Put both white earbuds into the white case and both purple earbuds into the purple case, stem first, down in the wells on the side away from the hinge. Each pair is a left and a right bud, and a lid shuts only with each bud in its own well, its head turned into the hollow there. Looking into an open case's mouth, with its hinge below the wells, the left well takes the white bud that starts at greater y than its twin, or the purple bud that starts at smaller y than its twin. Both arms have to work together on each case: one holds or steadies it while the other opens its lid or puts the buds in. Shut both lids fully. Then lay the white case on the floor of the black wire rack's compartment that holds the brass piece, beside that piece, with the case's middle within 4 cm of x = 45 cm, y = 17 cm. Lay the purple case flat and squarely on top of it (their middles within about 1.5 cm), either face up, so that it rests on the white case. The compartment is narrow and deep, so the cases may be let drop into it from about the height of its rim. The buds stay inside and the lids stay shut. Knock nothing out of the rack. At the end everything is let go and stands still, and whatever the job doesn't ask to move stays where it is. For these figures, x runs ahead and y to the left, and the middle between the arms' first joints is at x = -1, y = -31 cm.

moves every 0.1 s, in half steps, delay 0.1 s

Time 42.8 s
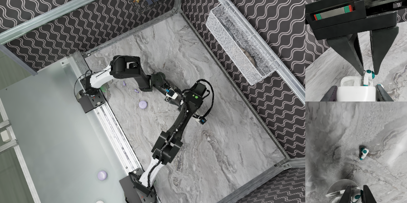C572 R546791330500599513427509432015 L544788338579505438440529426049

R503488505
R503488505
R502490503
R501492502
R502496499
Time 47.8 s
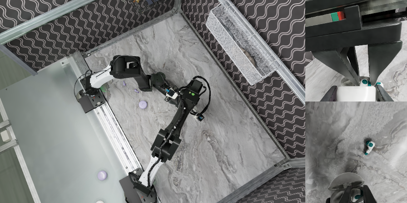C572 R544792335503599513427511432019 L544789338579506438440528425049

R499492498501500502507 L502494499
R498494497 L505496504
R499494498 L504496507
R499494498 L504496507
R499494498 L503496505
R500494500 L503496505
R500496500 L503496505
R500496500 L503498505
R500496500 L503498505
L502498503
L502498503
L502498503
L502498503
L502498503
L502498503
hold
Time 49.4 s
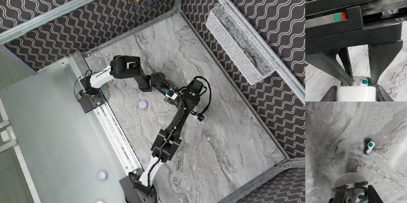C572 R544791335502599514427511432027 L543789337578505437439529426049

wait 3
R497496499
R497492499
R496484500502498499500
R493478499
R494466494505500497500
R494456490507500496500 L502504499
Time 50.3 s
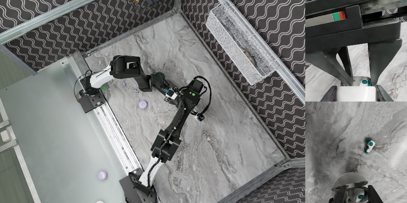C572 R544790335503599515427512432027 L543787338578503437440531426049

R506448474502500499500 L502508499
R516442459495500503500 L501518502499498510490
R524450445492498502500 L500526504496506521490
R534458433493496499500 L496530505492516530490
R538478437495482496500 L493530504487526537490
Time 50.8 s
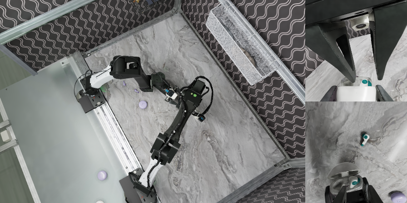C572 R543783331496599516429509431026 L546785337577501437440532427049

R541484450502468492500 L485532497483536544490
R535488464508456489500 L478534489483542546490
R532492475511450487500 L472536483482544549490
R534492483515448487500 L468540484482544549490
R539490487519448485500 L466542485480544550490
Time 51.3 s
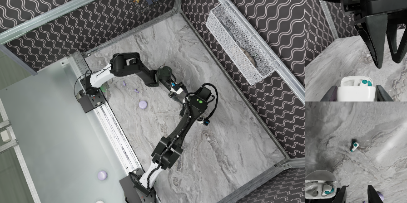C572 R544784325488598518447509416026 L548783339566505425425518436049

R539490487520448482500 L465546487483534544490
R537490488520448482500 L466552489489526538490
R535488489521448481500 L465560487492518534490
R536488491523448480500 L469558490492516530490
R535490489525448479500 L473552492494512526490
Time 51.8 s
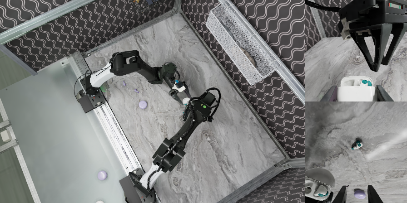C572 R545785323480595525476520405026 L547782338557507418418508443049

R536490491526450476500 L475550493495512524490
R536490491527450475500 L479548496496510521490
R536490494527450475500 L483542498496506518490
R536490494529450474500 L488528500498502513490
R536490494530452472500 L493512499
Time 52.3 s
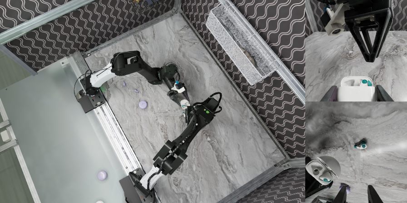C572 R546787322474591533506535407026 L544787338552510415415499447049

R535490492530452472500 L495506498
R536488494532452471500 L496504497
R537488496533452470505 L497502499
R534492495533454470505
R532492496534454467500
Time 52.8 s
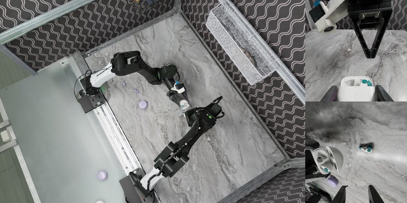C572 R546789320469586540534550420031 L543788338552511415415498447049

R532490496534456467500
R533488498536456466500
R535488497538458465500
R535490497537458463500
R532490496537458463500
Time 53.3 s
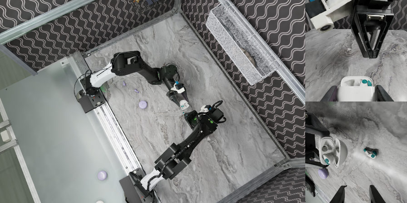C572 R547790320466581548558559443031 L543788338552511415415497447049

R531490499538460461500
R530490497538460461500
R530490497539462460500
R533490498539462460500
R532492496541464459500
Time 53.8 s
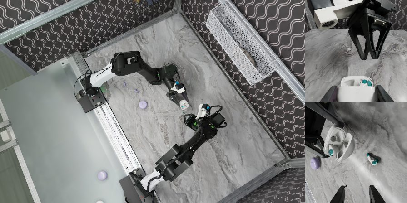C572 R548792320463574556576558473031 L543788338552511415415497447049

R531492499540464457500
R530494497540466457500
R531490499539466455500
R530492497541468454500
R530494497541468454500
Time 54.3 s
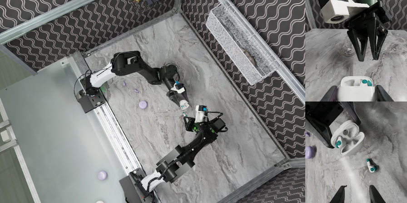C572 R549793320462567564588547503031 L543788338552511415415497447049

R528496496541470454500
R530494497541472454500
R529502495536476457500
R529508495531480462500
R528510493524486468500
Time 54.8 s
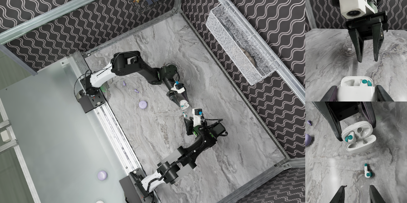C572 R549795320462560571593526527031 L543788338552511416415497447049

R527514494516492475500
R526518493509498483500
R526524493503502489500
R525528491501504493500
R524530489499504494500
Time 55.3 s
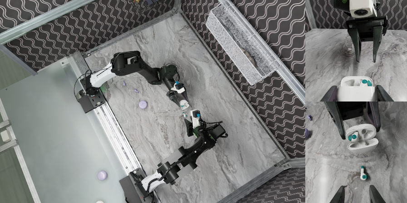C572 R550795320464557574593516534031 L543788338552511416415498447049

R521530488498504497500
R521526488498504497500
R519522489498504497500
R519522489498506497500
R519522489496506497500
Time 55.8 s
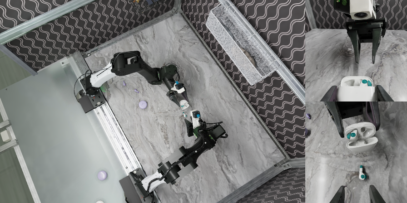C572 R551796320464557574593515534031 L543788338552511416415498447049

R517520490496504497500
R513514495
R508506498
R507500501
R507500501
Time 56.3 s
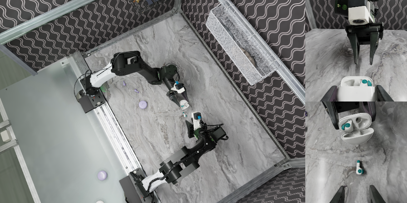C572 R552799318465557574593516533031 L543788338552511416415498447049

R505498502
R505498502
R504496503
R504496503
R504494503
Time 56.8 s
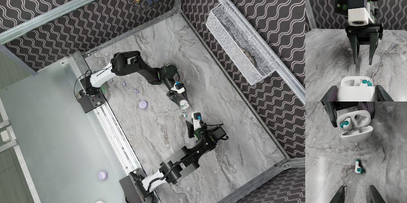C572 R553799318466558574594515532031 L543788338552511416415498447049

R501496502
hold
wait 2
R495508507501506502500
R491518517501512502500
R485528522499520503500
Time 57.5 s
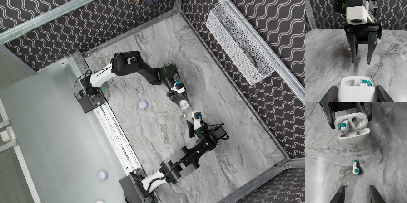C572 R554800319468558575594514530031 L543788338552511416415498447049

R483530528499522503500
R492512527502520499500
R504500528506516494500
R509496525506514494500
R505496520506512494500
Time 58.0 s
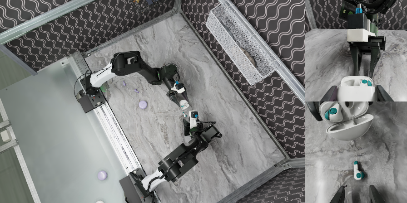C572 R551806322473559576596517521031 L543788338552511416415498447049

R497500520504508495500
R496500514503506498500
R498500513
R497506511
R493512513
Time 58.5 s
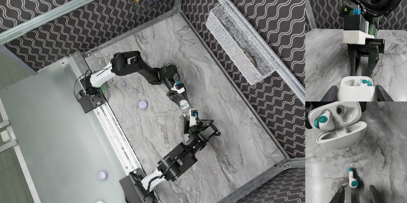C572 R551806325477558578597515518031 L543788338552511416415498447049

R491514509
R490514506
R491514500
R493512499
R491514500
